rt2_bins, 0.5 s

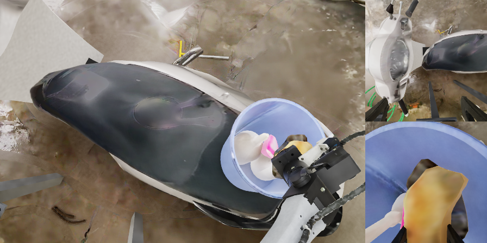R 443 -433 1069, 37 -7 -93, -43 -90 -10, 48. L 275 271 1321, 48 -1 -87, -3 -100 -1, 93. Camera 280 -104 1853, 16 -6 -99, 44 -89 13

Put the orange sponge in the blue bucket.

0 128 127 128 127 127 128 73 128 128 128 128 128 128 0
